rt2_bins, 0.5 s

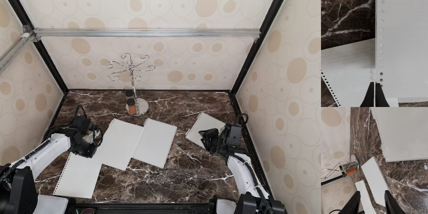R 313 -275 138, 68 40 -62, -54 -29 -79, 40. L 259 263 75, 17 -4 -98, -31 -95 -1, 5. Camera -124 -57 886, 64 -2 -77, -1 -100 1

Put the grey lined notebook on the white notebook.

0 116 82 113 137 118 114 149 129 82 128 129 129 120 255
